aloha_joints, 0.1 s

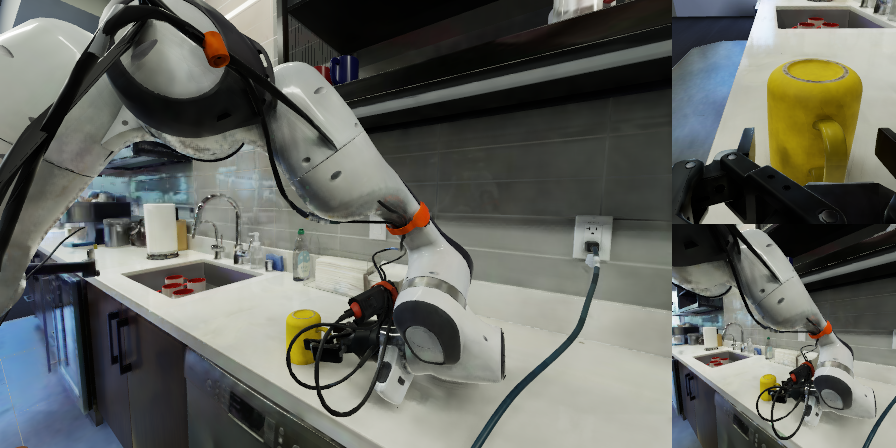R joints -27 36 -3 -106 54 80 31, 498 -22 66, -11 97 -21, 99 11 -2, 89. Camera 109 -429 359, 73 67 -9, 68 -74 0
[-0.469, 0.635, -0.052, -1.848, 0.946, 1.396, 0.541, 1.00]

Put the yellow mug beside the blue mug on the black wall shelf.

[-0.446, 0.643, -0.032, -1.892, 0.986, 1.451, 0.509, 1.00]
